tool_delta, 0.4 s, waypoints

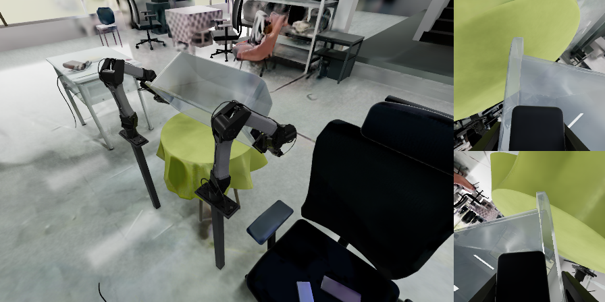R 158 698 895, -30 55 78, -59 54 -61, 61. L -367 681 1306, 83 54 -11, 46 -58 67, 58. Camera 820, 0 65 76, 100 0 0

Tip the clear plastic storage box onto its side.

R442518453491495498461 L458491466513497498462
